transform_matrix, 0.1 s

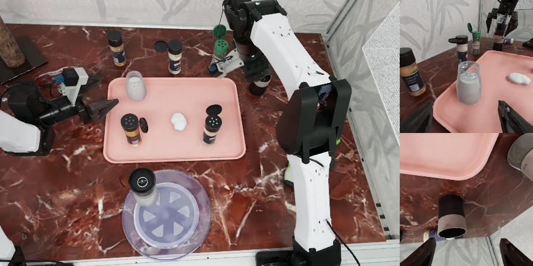R 514 -243 96, 26 -36 -90, 95 28 16, 78. L 441 157 76, 52 -85 -9, -85 -52 0, 78. Camera 7 -1 711, 43 -11 -89, -6 -99 10
right matrix: -0.189 0.947 0.260 0.514 0.890 0.278 -0.362 -0.243 -0.415 0.163 -0.895 0.096; gripper: 0.078
left matrix: 0.046 -0.853 0.520 0.441 -0.074 -0.522 -0.850 0.157 0.996 0.001 -0.087 0.076; gripper: 0.078

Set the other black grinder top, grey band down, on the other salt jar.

right matrix: -0.270 0.952 0.142 0.495 0.867 0.304 -0.394 -0.256 -0.419 0.017 -0.908 0.076
left matrix: 0.048 -0.853 0.520 0.441 -0.074 -0.522 -0.850 0.157 0.996 0.003 -0.088 0.075
